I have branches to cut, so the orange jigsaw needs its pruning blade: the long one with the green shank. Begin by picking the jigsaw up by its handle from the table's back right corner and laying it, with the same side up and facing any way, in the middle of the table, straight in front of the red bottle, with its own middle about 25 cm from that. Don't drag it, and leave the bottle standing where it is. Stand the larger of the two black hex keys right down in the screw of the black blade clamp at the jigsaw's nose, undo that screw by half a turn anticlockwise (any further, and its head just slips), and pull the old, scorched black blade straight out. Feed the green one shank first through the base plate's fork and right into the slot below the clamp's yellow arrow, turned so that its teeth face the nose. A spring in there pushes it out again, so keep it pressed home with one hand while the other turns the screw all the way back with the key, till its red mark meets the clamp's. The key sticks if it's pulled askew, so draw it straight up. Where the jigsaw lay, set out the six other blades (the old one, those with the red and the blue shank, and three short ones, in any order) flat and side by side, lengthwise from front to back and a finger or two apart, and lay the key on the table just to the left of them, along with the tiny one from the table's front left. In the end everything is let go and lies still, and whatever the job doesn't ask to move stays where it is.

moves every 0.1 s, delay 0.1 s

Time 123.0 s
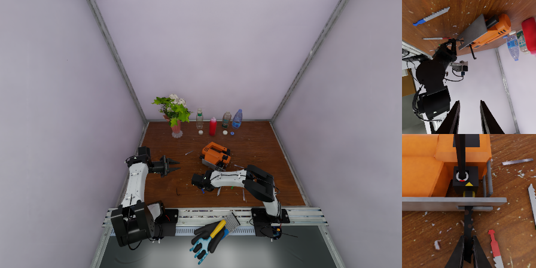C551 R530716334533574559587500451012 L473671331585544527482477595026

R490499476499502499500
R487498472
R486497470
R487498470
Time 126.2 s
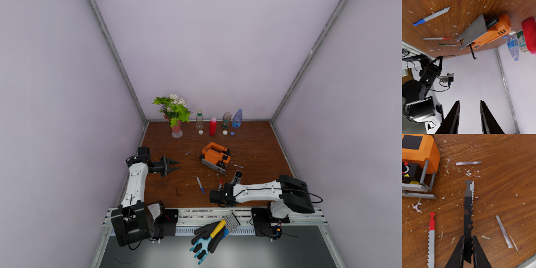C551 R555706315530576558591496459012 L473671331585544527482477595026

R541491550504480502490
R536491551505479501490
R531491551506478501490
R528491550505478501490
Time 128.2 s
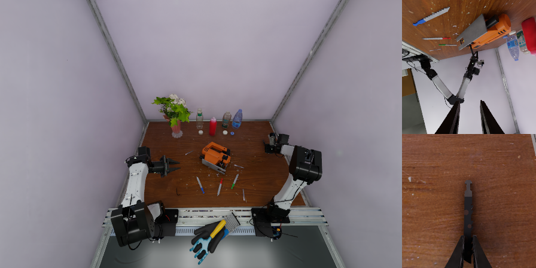C551 R631719392500580560600502497011 L473671331585544527482477595026

R517497529511496497490
R512496523511496497490
R509495516510497497490
R508496513509497497490
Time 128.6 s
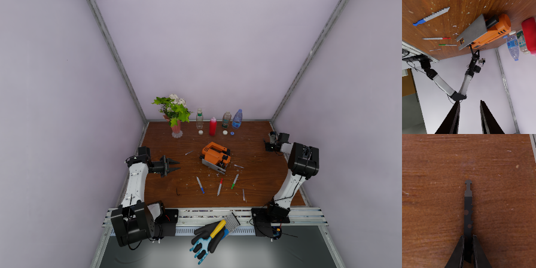C551 R634722398499578562600502499012 L473671331585544527482477595026

R507495511508498498490
R507494509507498498490
R507494508507498498490
R507494508506498498490
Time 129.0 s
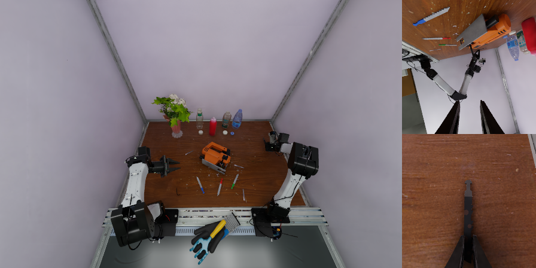C551 R634722399499577563600501500012 L473671331585544527482477595026

R507494508506498498490
R506495508506499498490
R504495507505499498490
R502495506504499499490
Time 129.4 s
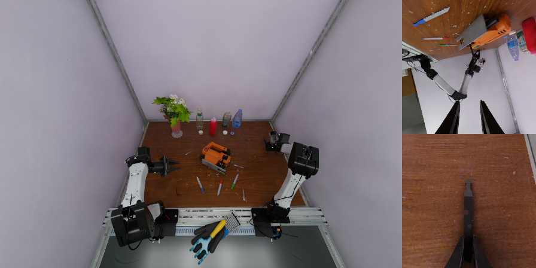C551 R636722400499576565600501501012 L473671331585544527482477595026

R500495503
R500496502
R500498500
hold
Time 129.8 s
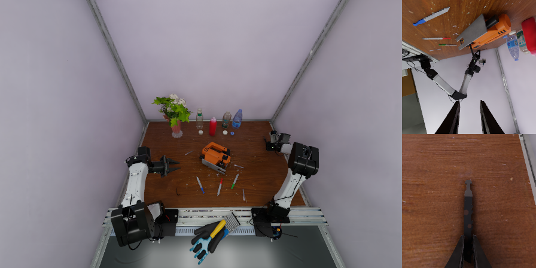C551 R636721401499574567600500502012 L473671331585544527482477595026

hold
hold
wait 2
R500498500500500500514 L506500496500503500500
R500498500500500500514 L512500492500506500500
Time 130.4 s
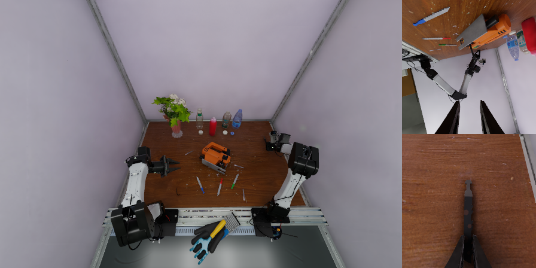C551 R636721401499574567600500502012 L473671331585544527482477595026

R500498500500500500512 L524499485500513500500
L532499479501518500500
L533499476501518500500
L529500477500517501500
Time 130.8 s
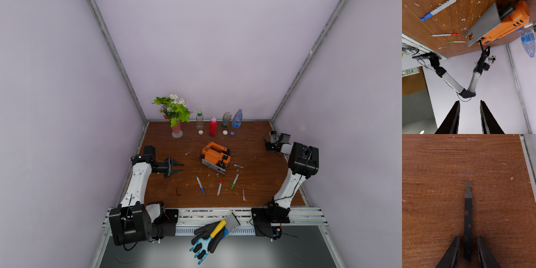C551 R636721401499574567600500502024 L480671326588544515495477597026

R500495499 L521500482500512501500
R499492498499500500500 L515501487500509501500
R499487498 L507501494500504501500
R500480499 L504501497
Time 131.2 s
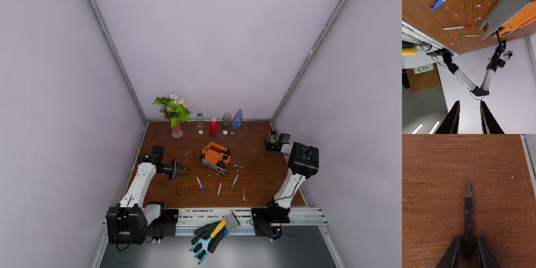C551 R636722400499575567600500502024 L487671321590544503509477597026

R500476499500502500500 L502501499
R500475499 L501501499
R492477491498506500500 L501501498
R484480482495509500500 L501501498
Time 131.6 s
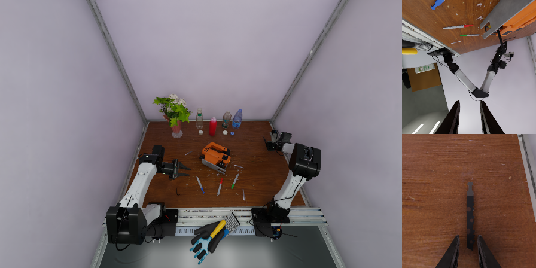C551 R635717399499575566600501501024 L487671321590544502509477597026

R469485464490513500500 L501501498
R454491450486515501500
R445496439483518502500
R444498434482520502500
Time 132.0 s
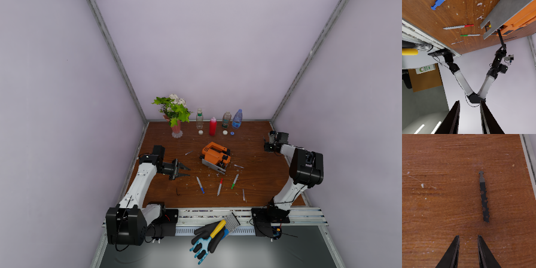C551 R624711388503580560600501493024 L488671320589545502510477597026

R446500431482522502500
R447502429482523502500
R448504428482524502500
R449505427482525502500
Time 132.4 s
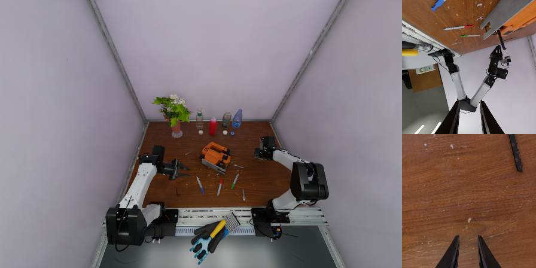C551 R602709369506588547598503481024 L488671320589545502510477597026

R449505427482525502500
R451505427483525502500
R453506430484524501500
R456506433486523501500
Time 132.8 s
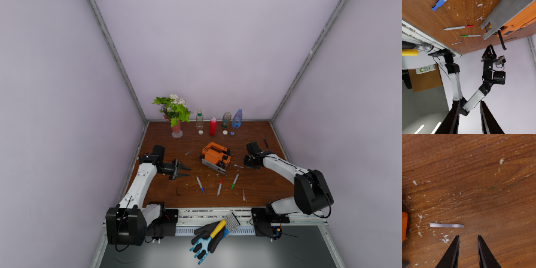C551 R581710349506595531594505467024 L488671320589545502510477597026

R459507438488520499500
R462506444491517499500
R468506453494514498500
R473506460495512498500
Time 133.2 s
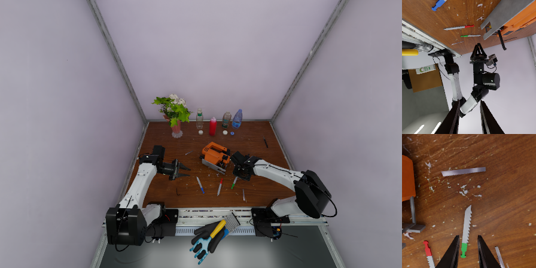C551 R563711331505598521590505458024 L488671320589545502510477597026

R482506471496508497500
R489504480497506496500
R497501489498504496500
R501500494499503495500
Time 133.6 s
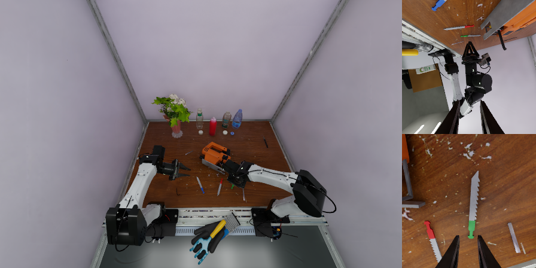C551 R555713322504599517588504453024 L488671320589545502510477597026

R503499497499502496500
R503499498499502495500
R503498498499501495500
R503498498500501495500
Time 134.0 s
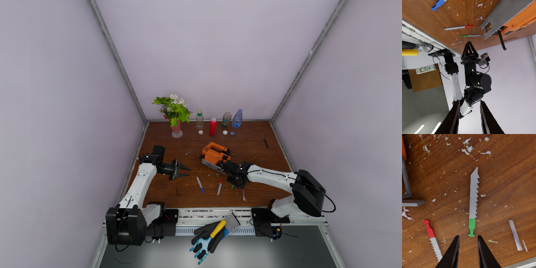C551 R555713321505599516587503452024 L488671320589545502510477597026

R504499498500500496500
R505500499500500497500
R505500501
R503500502
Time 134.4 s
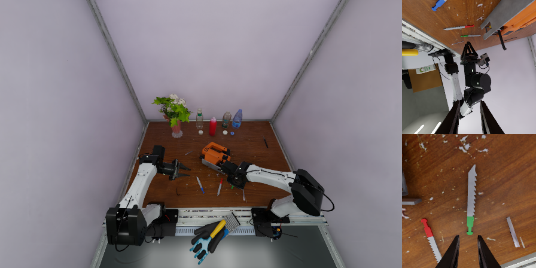C551 R555713320507599515587501451024 L488671320589545502510477597026

R501499502
R500499502
hold
hold
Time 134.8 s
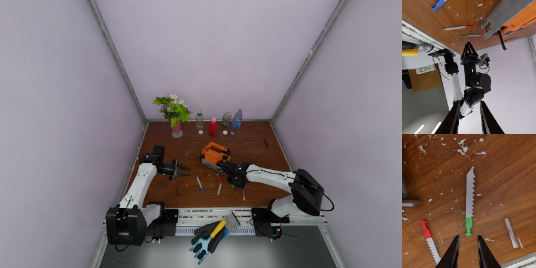C551 R556713321508598515587500451024 L488671320589545502510477597026

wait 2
R498505502501501501500
R497510503
R497517503502502501500
R498524503502503501500
R501525500
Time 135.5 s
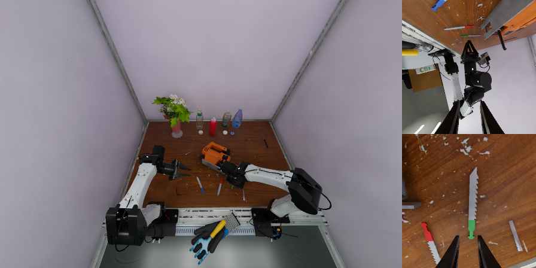C551 R555715321509598516587500451024 L488671320589545502510477597026

R502524499500502501500
R501517499
R501513499500501501500
R501509498
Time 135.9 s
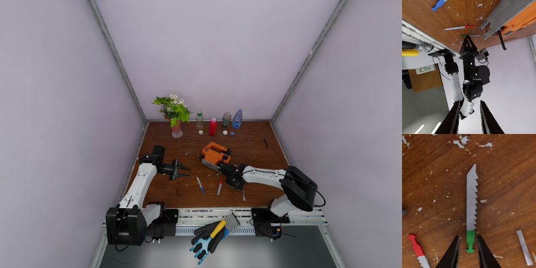C551 R555721321509598516586500450024 L488671320589545502510477597026

R502508497
R503507497
R503506496
R503506496499500499495
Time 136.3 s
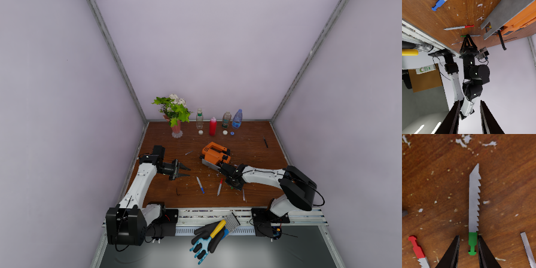C551 R555722322509598516586501450024 L488671320589545502510477597026

R503506496499500499495
R503505497499501500492
R502503498500501500492
R501502499500500500493
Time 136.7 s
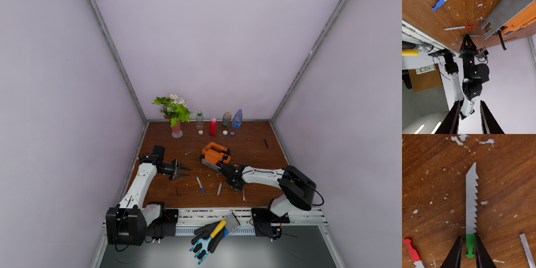C551 R556723321509598516586500449016 L488671320589545502510477597026

R500502498500500500494
R501502498500500500495
R501502498500500500495
R501502498499500500495
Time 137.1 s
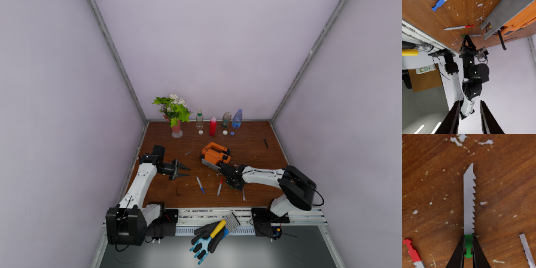C551 R556723321509598516586500449010 L488671320589545502510477597026

R501502499499500500495
R503493496499500499506
R505484494498500498500
R503474496499500499500
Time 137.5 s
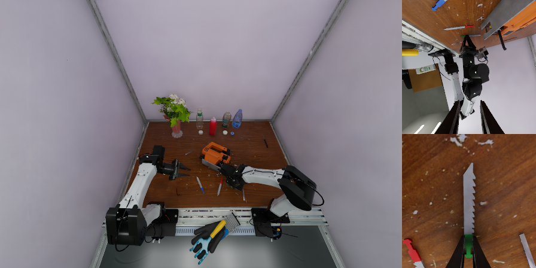C551 R556722321510598515586499449010 L488671320589545502510477597026

R499466500500500501500
R494469504501500503500
R495478503
R498487500
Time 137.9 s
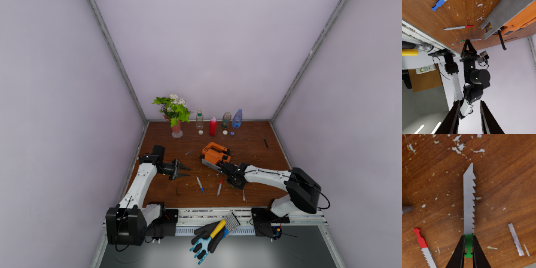C551 R556717321510598516586500449010 L488671320589545502510477597026

R499490499
R497490500
R497489501
R496490502
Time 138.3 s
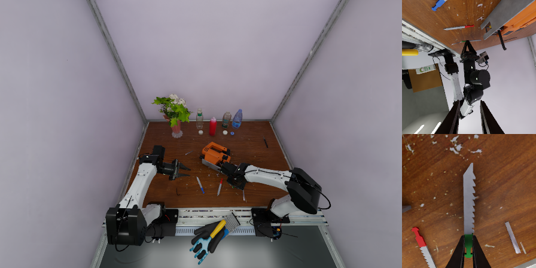C551 R557716320511598515586498449010 L488671320589545502510477597026

R496492502
R498497500
hold
hold
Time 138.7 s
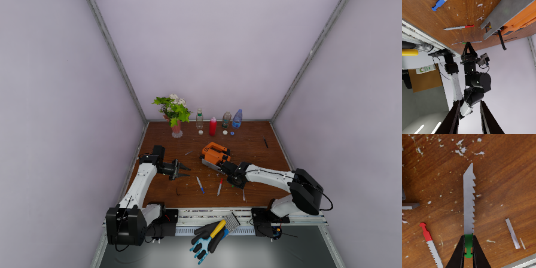C551 R556714321509598515586500449010 L488671320589545502510477597026

hold
hold
R497497499501494502490
R493494498502489504491
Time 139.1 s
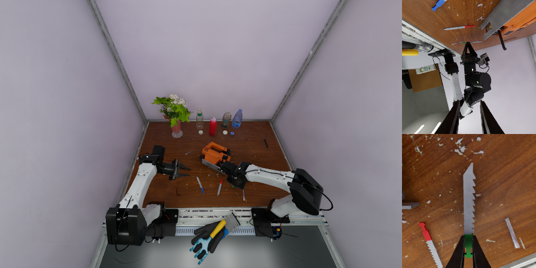C551 R556714321509598515586500449010 L488671320589545502510477597026

R487485496504479508491
R483481493506472512491
R476477491510463515491
R470475491513457516491
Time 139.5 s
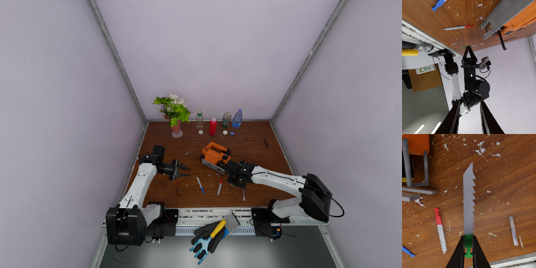C551 R553707320496598520593511465010 L488671320589545502510477597026

R463476494518454517492
R458477498521453517491
R455479499524453517491
R452477501526453518492
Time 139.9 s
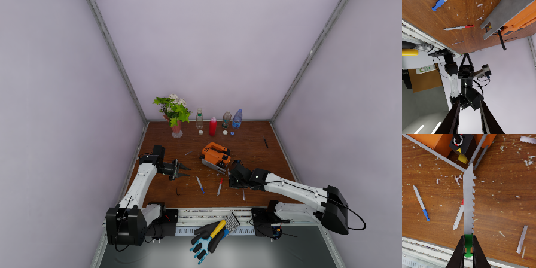C551 R545699318470591528595529509010 L488671320589545502510477597026

R450475502529453518491
R450473502531454519491
R450472504534457519491
R451470504535460519491
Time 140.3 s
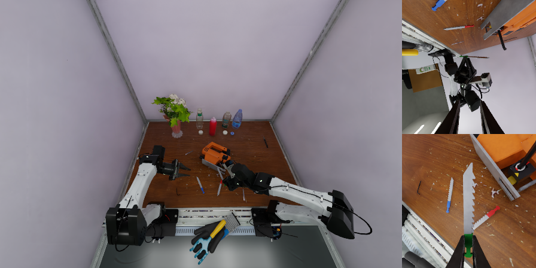C551 R534694318445578530577534554010 L488671320589545502510477597026

R452469506538463519491
R453468507540466519491
R455471506541468519491
R457472505541469519491
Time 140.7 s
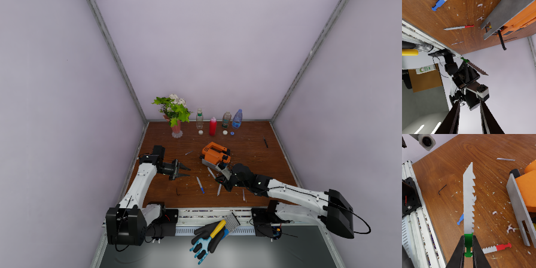C551 R523689319425560528549521585010 L488671320589545502510477597026

R459473505539471518491
R461473504537473518491
R465478506532478516491
R469483505528482515491
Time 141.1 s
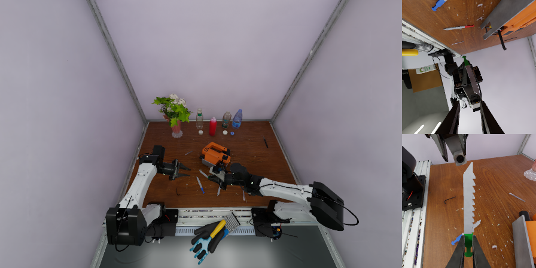C551 R512686321413544522523497597010 L488671320589545502510477597026

R474488504522486512491
R478490504517490511491
R483490503512493509491
R486490503509495508491
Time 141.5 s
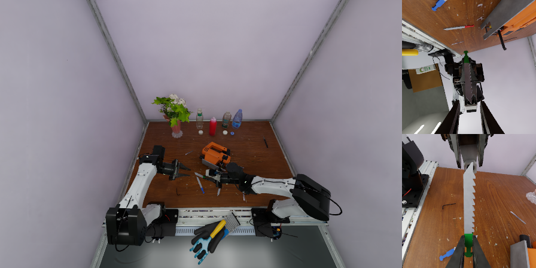C551 R506688322408536517511483598010 L488671320589545502510477597026

R489487502507496508491
R490486501506497507491
R492486501505497507491
R492487501505498507491
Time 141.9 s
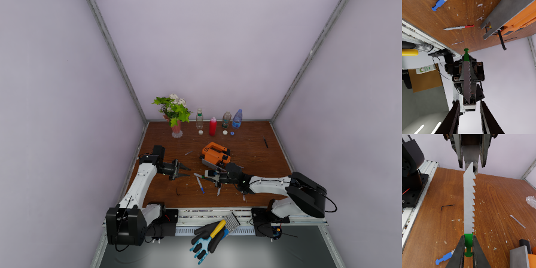C551 R504689322408535516510480597010 L488671320589545502510477597026

R492487501505498506491
R493488501504498506491
R494489501504498505491
R495490501503498505491
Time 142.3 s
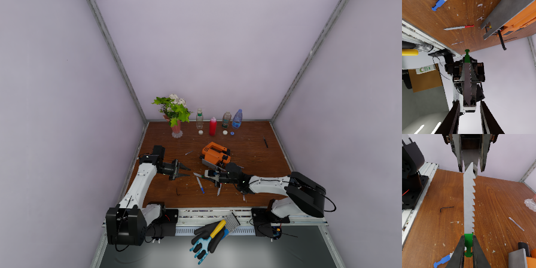C551 R503687322407532516510478597010 L488671320589545502510477597026

R497493500502499503491
R498496500
hold
hold
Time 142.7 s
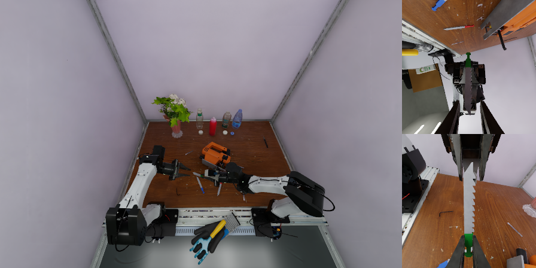C551 R502685323405528516509476597010 L488671320589545502510477597026

hold
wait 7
L503499501
L506499503500499500500
L512498502
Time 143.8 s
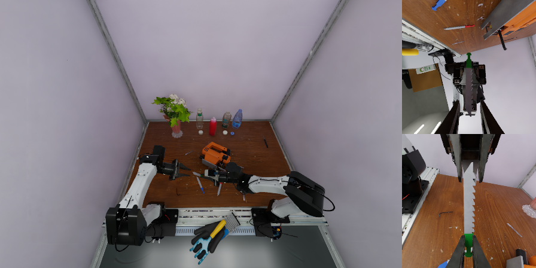C551 R502685323405528516509476597010 L488671320589545501510477597026

L516498502
L515499501
L513499503501497500500
L509501505501497501500
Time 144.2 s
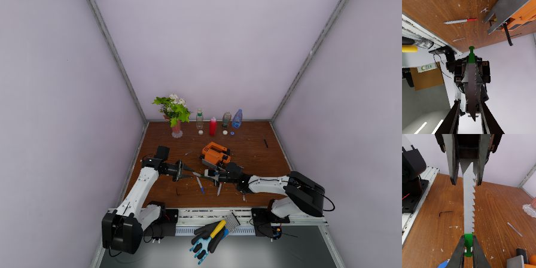C551 R502685323406529516509477597010 L493670318590544500512477597026

L506501505501498501500
L503501506
L501502506
L500502505
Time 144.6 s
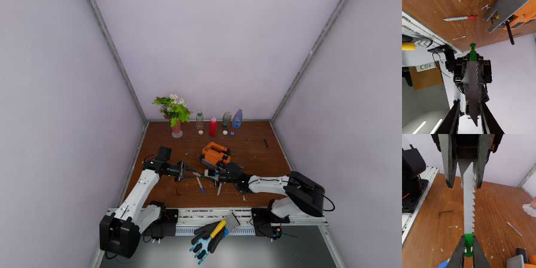C551 R502685323406529516509477597010 L495669317590544499511478597026

L499502505
L499502505502499501495
L499503504502499501495
L499502504502499501492
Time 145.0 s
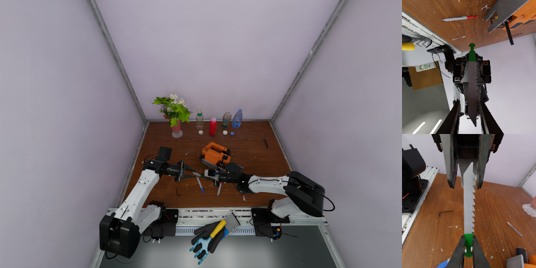C551 R502685323406529516509477597010 L495669318590544500511478597023

L500502503501499501492
L500501502501499501492
L500500501500500500493
L500500500500500500494
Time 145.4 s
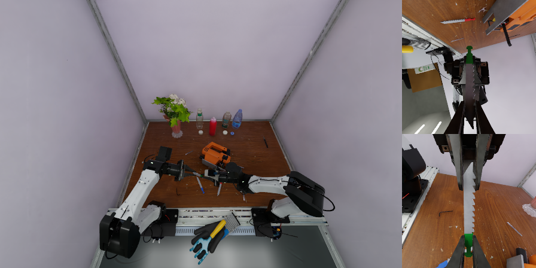C551 R502685323406529516509477597010 L495670319589545501510476597013

L500500500500500500495
L500500500500500500495
L500500500500500500495
L500500500500500500506
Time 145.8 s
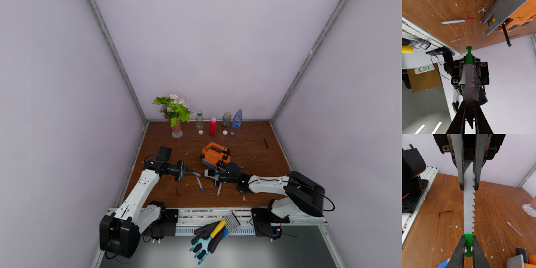C551 R502685323406529516509477597010 L495670319589545502510476597011

hold
hold
hold
R500500500500500500525 L500500500500500500490
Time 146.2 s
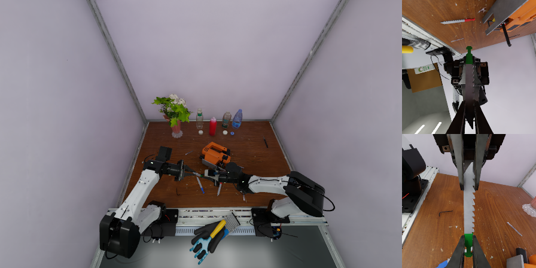C551 R502685323406529516509477597010 L495670319589545502510476597011

R500500500500500500525
R500500500500500500519
hold
hold
